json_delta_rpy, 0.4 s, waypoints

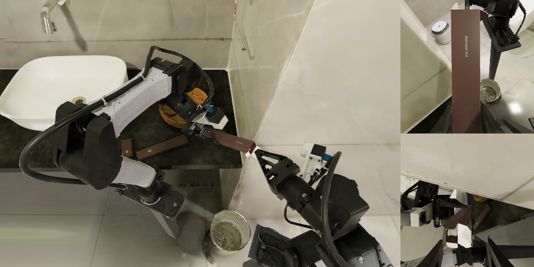R 141 -49 230, 57 79 -22, 15 -37 -92, 50. L 181 81 196, -2 -81 -59, -96 18 -21, 32. Camera -146 -15 705, 51 24 -83, 41 -91 0

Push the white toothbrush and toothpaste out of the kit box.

{"right": {"position": {"x": 5.2, "y": 5.9, "z": -4.2}, "rotation": {"roll": -0.1, "pitch": 0.0, "yaw": -0.2}}, "left": {"position": {"x": 0.7, "y": 0.4, "z": -0.1}, "rotation": {"roll": -0.2, "pitch": 0.0, "yaw": 0.3}, "grip": 0.18}}
